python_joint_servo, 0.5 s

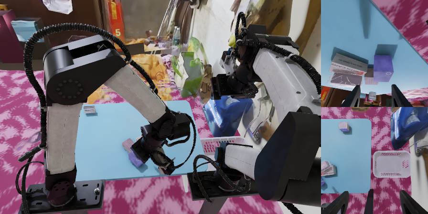R joints -13 49 51 -64 -6 -12, 203 -258 272, 49 -1 -87, 0 -100 1, 74. L joints -69 108 52 -41 -22 67, 150 9 68, 30 24 -92, -68 74 -3, 46. Camera -255 11 649, 74 -10 -67, -10 -99 4
right.servo_j([-0.222, 0.852, 0.890, -1.110, -0.103, -0.202])
right.gripper.move(0.074)
left.servo_j([-1.206, 1.887, 0.906, -0.712, -0.377, 1.163])
left.gripper.move(0.046)

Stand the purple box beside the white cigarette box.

right.servo_j([-0.240, 0.848, 0.901, -1.168, -0.109, -0.214])
left.servo_j([-1.206, 1.889, 0.887, -0.734, -0.403, 1.179])
left.gripper.move(0.045)
